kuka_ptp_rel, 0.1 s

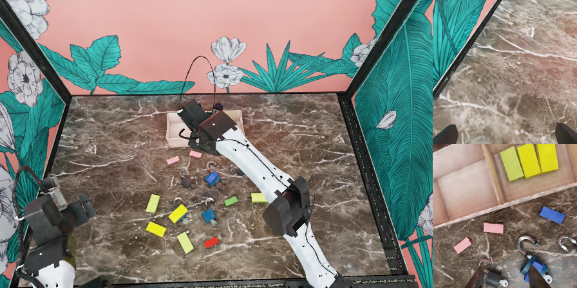R joints 41 138 140 -72 12 56, 437 17 138, 40 6 -92, -28 -94 -18, 42. L joints 21 46 30 -26 1 0, 247 411 139, 68 31 -67, 41 -91 0, 91. Camera -10 3 920, 49 -2 -87, -3 -100 0

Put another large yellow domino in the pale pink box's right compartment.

R: PTP_REL {A1 1.02, A2 0.47, A3 0.46, A4 -1.41, A5 -0.38, A6 2.89}
R: GRIP(51.0)
